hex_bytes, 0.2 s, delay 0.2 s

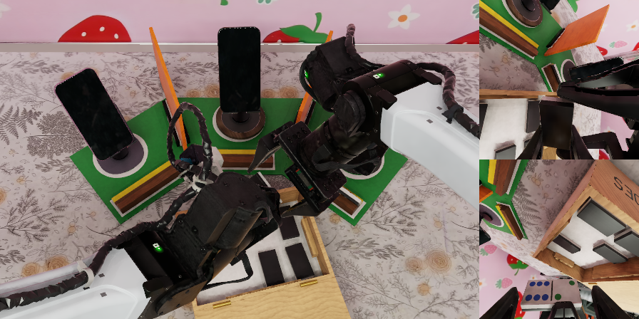R 44 608 331, -58 81 -7, 59 36 -72, 76. L 34 615 314, 46 57 68, 65 -74 17, 27. Camera 759, 0 85 53, 100 0 0

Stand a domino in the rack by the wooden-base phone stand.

8017F27F47F38157FE87D7FE7F0808800800800D4A
